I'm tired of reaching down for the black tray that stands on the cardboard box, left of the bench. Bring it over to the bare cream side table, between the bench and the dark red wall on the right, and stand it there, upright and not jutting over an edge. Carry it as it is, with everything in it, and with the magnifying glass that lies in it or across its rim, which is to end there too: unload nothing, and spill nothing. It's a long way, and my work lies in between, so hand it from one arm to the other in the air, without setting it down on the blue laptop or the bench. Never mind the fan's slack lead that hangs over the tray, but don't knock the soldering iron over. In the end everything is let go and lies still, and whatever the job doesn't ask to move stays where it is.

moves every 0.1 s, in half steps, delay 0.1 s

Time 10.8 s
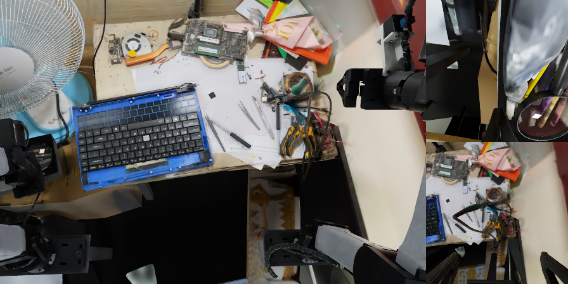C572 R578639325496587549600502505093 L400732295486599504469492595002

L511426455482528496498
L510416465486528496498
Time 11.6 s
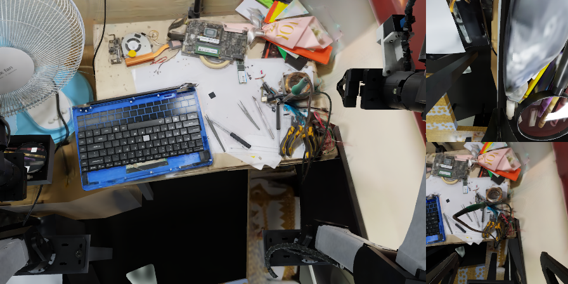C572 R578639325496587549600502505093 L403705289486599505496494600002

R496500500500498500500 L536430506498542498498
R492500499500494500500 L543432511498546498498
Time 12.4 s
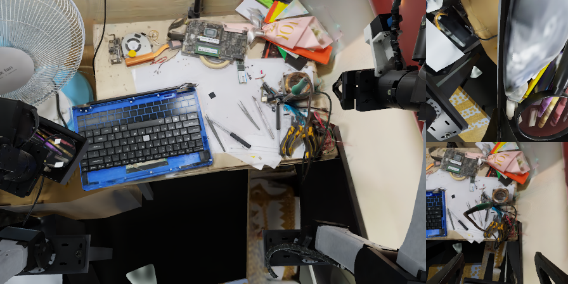C572 R572639325489587548598501521077 L419689293489599512545494589002

R428498492500444502488 L570470536502556498498
R428496492500442502492 L572472538502556498498
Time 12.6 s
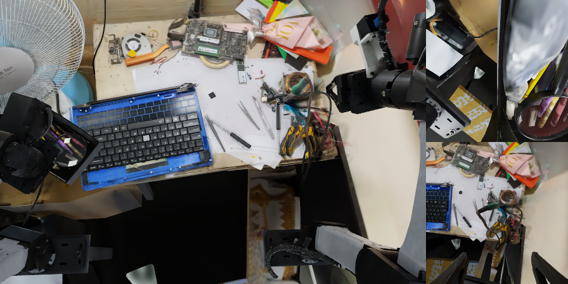C572 R567639325483587547594501533070 L424688295490599513557495582002

R429496490500442502489 L574472538502556496498
R429498490500442502492 L574472540502558496498
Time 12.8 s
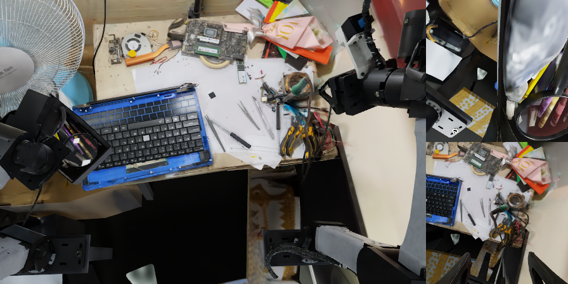C572 R562639325477587544589501545063 L428687296491599514568496573002

R429502488500442504489 L574472540505558494498
R429504486500442504493 L576474541505560492498
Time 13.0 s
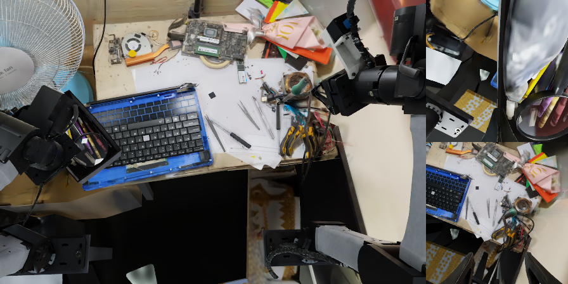C572 R558640324471587541582500557055 L432686298492599514577497563002

R429504484500442504491 L576476541503560492498
R427504484502440504494 L578478543503560490498
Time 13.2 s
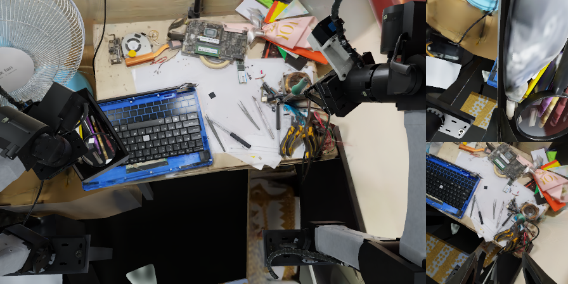C572 R553640324466587537574500567050 L436685300494599515585498552002

R430508482501442506492 L580478543503562490498
R430510482501442506495 L578480541503562488498
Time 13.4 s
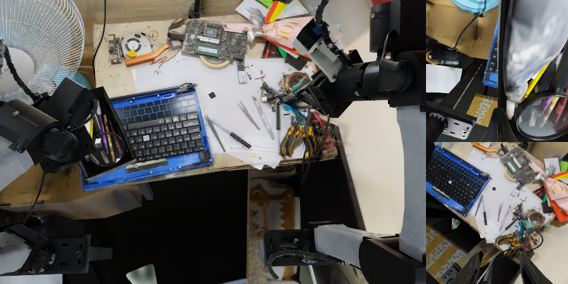C572 R549641323462586534567500575046 L439684302495599515590498544002

R430514480499442506493 L578480539503564488498
R430518480499442506495 L576482539504564486498
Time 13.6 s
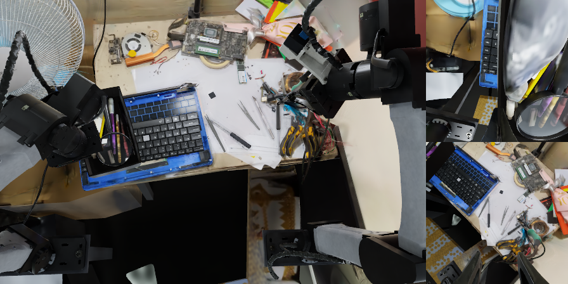C572 R544642322457586528553499585040 L444684305497599515596499528002

R432522478499442506494 L574482536502564486498
R432522476499442506500 L574482536502564486498
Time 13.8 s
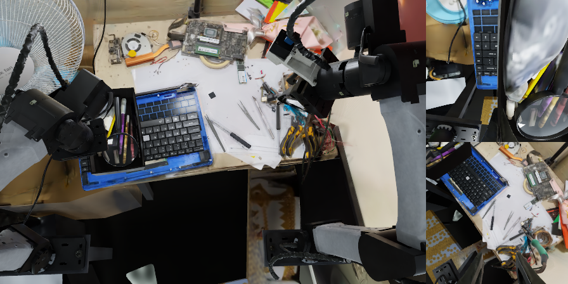C572 R539643322453585523542499591037 L447683306499599514599499514002

R432528474497442506495 L572484536502564486498
R432532474497442508500 L573486534502566486498
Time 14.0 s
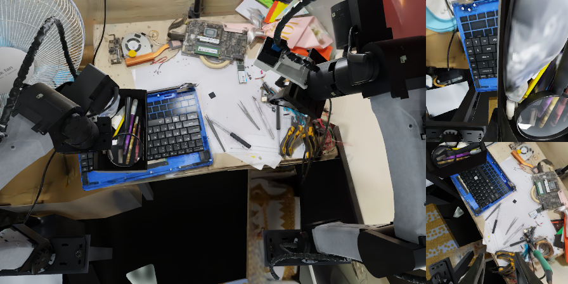C572 R534645321450585517529498596034 L450683309501599514600499501002

R434536475497442508500 L571486532502566486498
R434534475499442508500 L571486530502566484498
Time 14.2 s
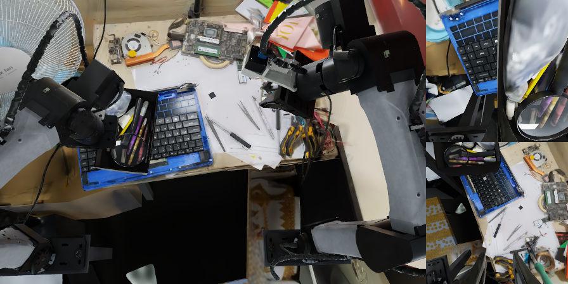C572 R531647320449585512519498598032 L451683310502599513600500491002

R435536473499442508500 L571486530500566484498
R435538471499442508500 L571486530500566484498
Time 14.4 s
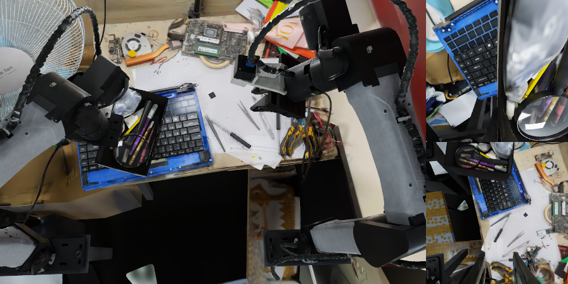C572 R527649319447585505506497600032 L454683312503599512597500477002

R437540469497442510500 L571488528500566484498
R439542469497442510500 L570488526498566484498
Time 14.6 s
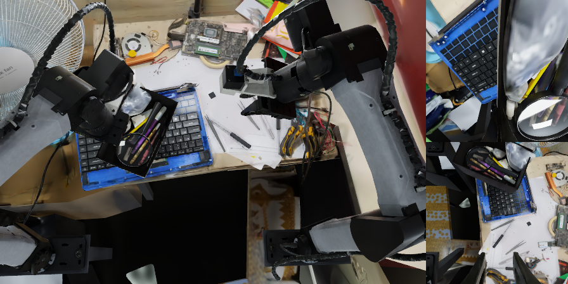C572 R522652317446584499492496600032 L456683314505599511593500464002

R439542469497444510500 L572488524498566484498
R441542467497446510500 L570488522496564483498
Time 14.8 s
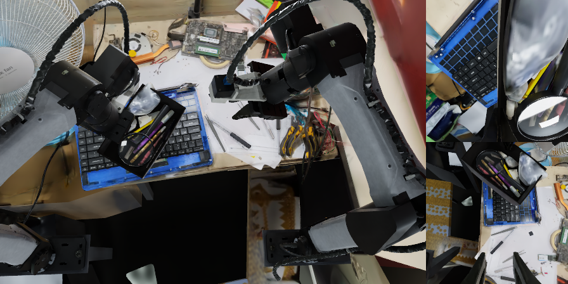C572 R517656316446584491475495597032 L460683317506599510586500449002

R457530471495458508500 L561488513496550483498
R463526472495464508500 L556490506494544483498
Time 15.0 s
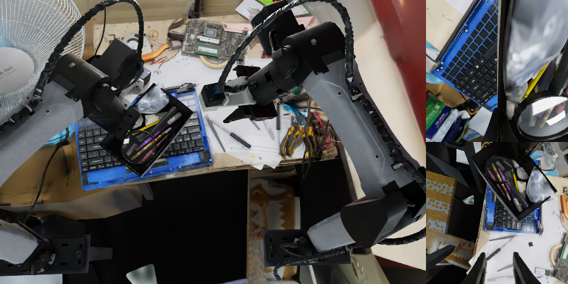C572 R513659315447583485464493593032 L462683319508599509579500439002

R469524472495468508500 L552490504494538485498
R467522472493468507500 L554490504494534483498
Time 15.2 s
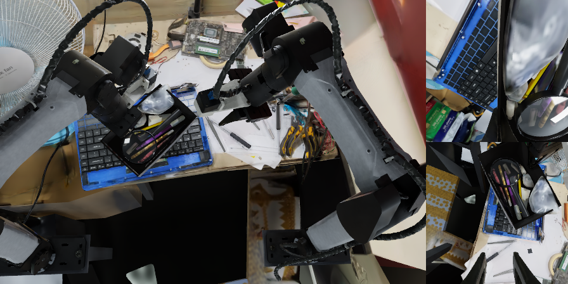C572 R511661314447583483458492590032 L463683320508599508574500433002

R473522473491474505500 L552490504494528483498
R477520475489478505500 L548490499492526483498
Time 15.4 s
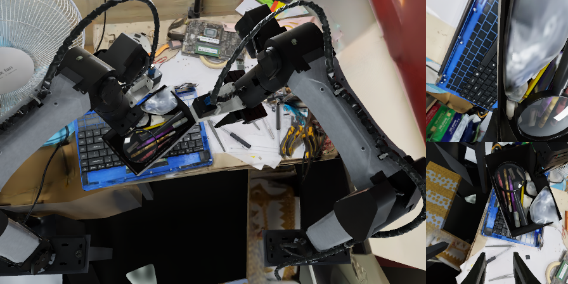C572 R510662314448583481453491588032 L464683321508599508571500430002

R480514478491480505500 L548490499492522483498
R481512476491482505500 L548490499492522483498
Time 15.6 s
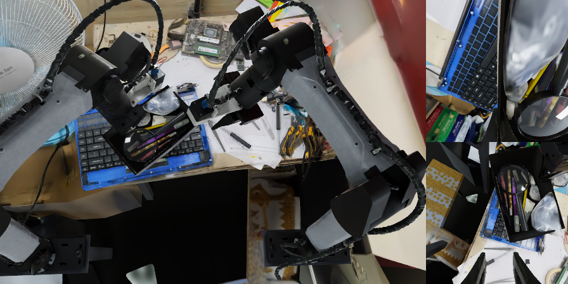C572 R508663313448583479450491586032 L465683321508599508569500427002

R479512476490482503500 L546492499492520483498
R482510478490486503500 L545492497492518483498
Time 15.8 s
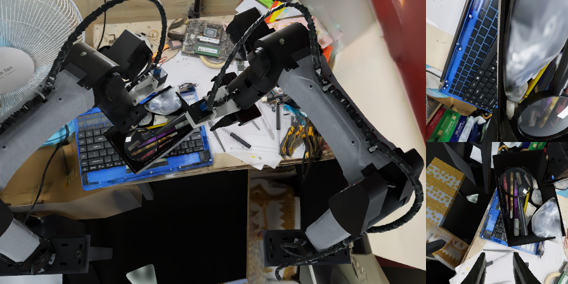C572 R507664313449583477446490584032 L466683322509599507566500425002

R484508478490486503500 L545492495492516483498
R484504480489488505500 L545492495492516483498
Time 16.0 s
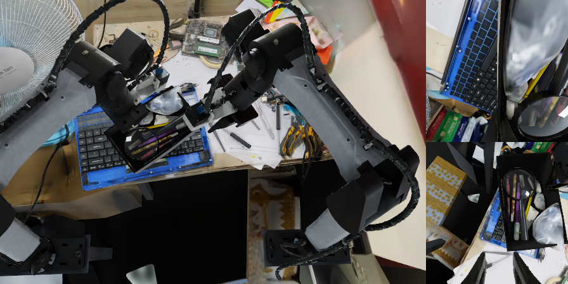C572 R507666312450583475444491582032 L466683323509599507565500424002

R486502480491490505500 L543490495492514483498
R488500481490492503500 L541492494492512483498
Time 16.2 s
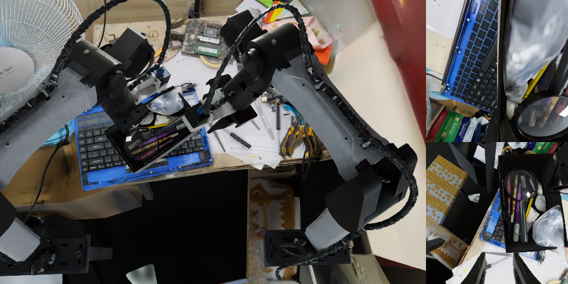C572 R506666312450583474442490581032 L466683323509599507563500422002

R490498483490494503500 L539492492492510483498
R492498483490494503500 L539492492492510483498
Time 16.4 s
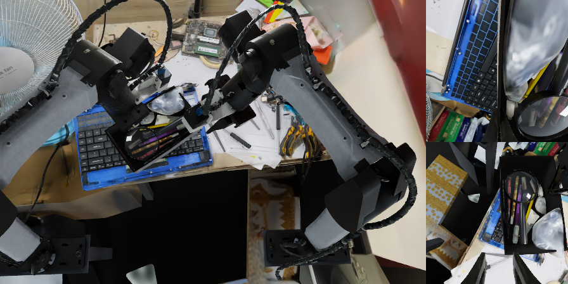C572 R506666312450583474442490581032 L467683323509599507563500422002

R492496483490496503500 L539492492492510483498
R494496483490496503500 L535492492492508485498
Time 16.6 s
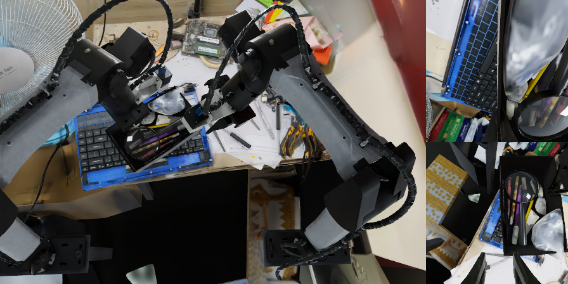C572 R505666312450582474442490581032 L468682323511599506561498421002

R496496483490496501500 L527496491493506487498
R498498486492498501500 L517498490495502491498
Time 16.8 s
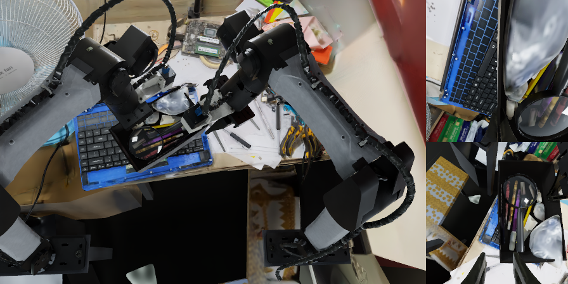C572 R505666311449582472441491580032 L470682323513599505560496420002

R499500490 L511500493497502494498
R501500494 L504500496
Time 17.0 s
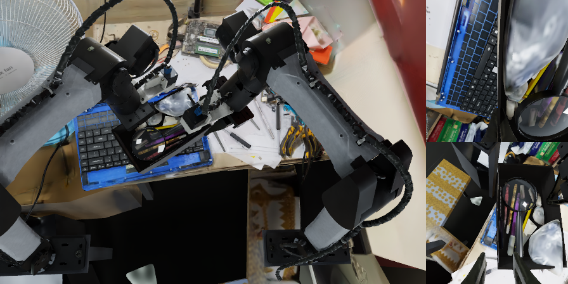C572 R504666310449581470440492580032 L471682322515599503559493420002

R502500496
hold
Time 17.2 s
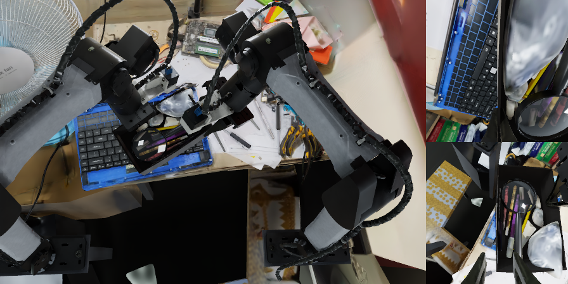C572 R504666310449581470440493580032 L472682322516599502559492419002

hold
hold
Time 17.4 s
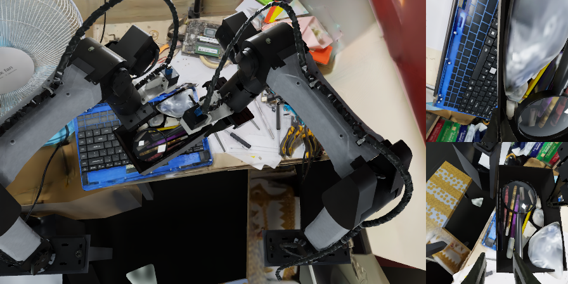C572 R504666310449581469440493580032 L472682322517599503559492419002

hold
R495508508504502498500
R488514515508504499500
R477530510510506499500
R470542503512506497500
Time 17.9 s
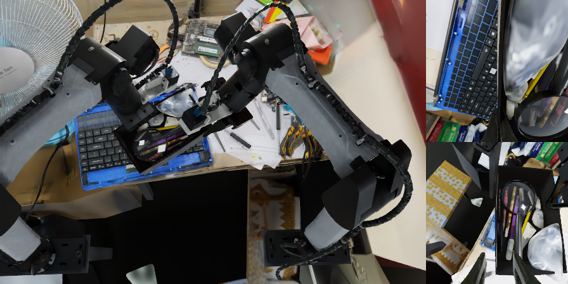C572 R503667310449580470440492580032 L472682322517599503559492419002

R470548495510506497500
R472538497512506499500
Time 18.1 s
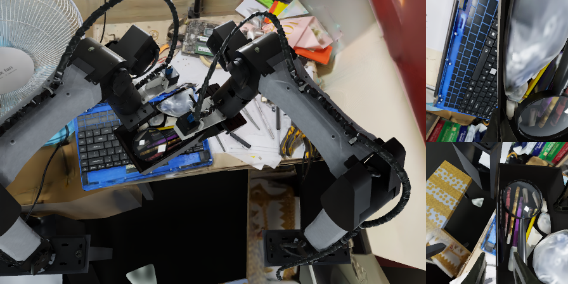C572 R501672308450581468440494580032 L472682322517599503559492419002

R478528502514506502500
R483512510514506502500
